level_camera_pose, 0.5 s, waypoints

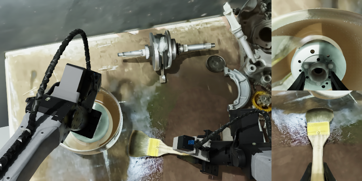R 120 808 118, -73 67 12, 16 0 99, 21. L -127 767 193, 7 98 19, 93 0 -36, 46. Camera 822, 0 94 33, 100 0 0
R530702280427567512516500599021 L468692298507598519593500464046

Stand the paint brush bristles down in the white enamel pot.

R530702279427567512516500599000 L469692300508598520594499465046
